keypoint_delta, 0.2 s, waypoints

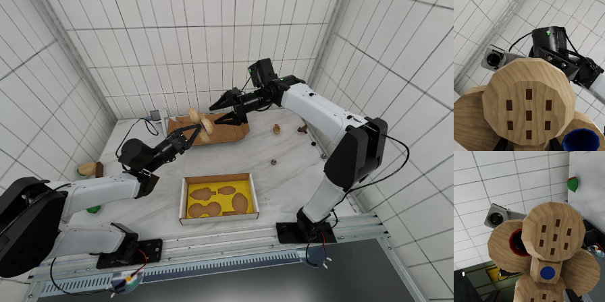R -35 336 446, -94 24 -24, 27 96 -10, 46. L -94 363 419, 78 -33 53, 26 -60 -75, 28. Camera 675, 0 75 66, 100 0 0

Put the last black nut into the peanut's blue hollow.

R532508514496516516507522515 L499496499498503503503489489
